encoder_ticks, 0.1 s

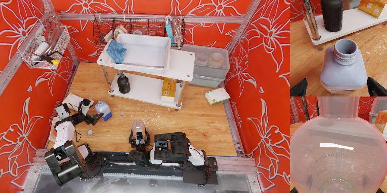R joints 91 123 38 62 80 23, 159 36 52, 98 17 -7, 17 -98 1, 74. L joints 31 57 24 -22 60 51, 251 290 118, 69 -59 -42, -64 -77 2, 93. Camera -173 -21 932, 55 3 -84, 5 -100 0
3081,3453,2479,2752,2962,2314,74,2401,2700,2324,1793,2725,2628,93

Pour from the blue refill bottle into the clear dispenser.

3081,3453,2479,2751,2962,2314,33,2334,2724,2227,2102,2729,2456,94
